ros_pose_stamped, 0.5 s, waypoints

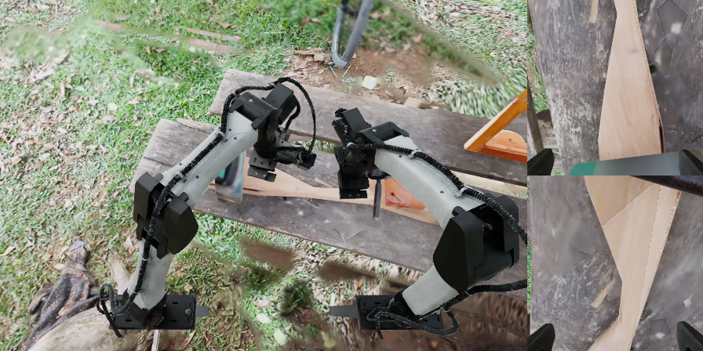R 328 -184 91, 10 -1 -99, -99 -4 -10, 93. L 356 8 135, 5 -22 -97, -94 32 -12, 93. Camera 4 40 835, 41 -1 -91, 0 -100 1
right_pose: {position: {x: 0.3280, y: -0.1837, z: 0.0914}, orientation: {x: -0.719, y: 0.693, z: -0.041, w: 0.031}}
right_gripper: {position: 0.0928}
left_pose: {position: {x: 0.3562, y: 0.0076, z: 0.1350}, orientation: {x: 0.574, y: -0.811, z: 0.105, w: 0.042}}
left_gripper: {position: 0.0927}

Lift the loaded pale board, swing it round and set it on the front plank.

right_pose: {position: {x: 0.3025, y: -0.1798, z: 0.0837}, orientation: {x: -0.699, y: 0.715, z: 0.005, w: -0.005}}
right_gripper: {position: 0.0937}
left_pose: {position: {x: 0.3490, y: -0.0021, z: 0.1044}, orientation: {x: 0.575, y: -0.810, z: 0.083, w: 0.080}}
left_gripper: {position: 0.0940}
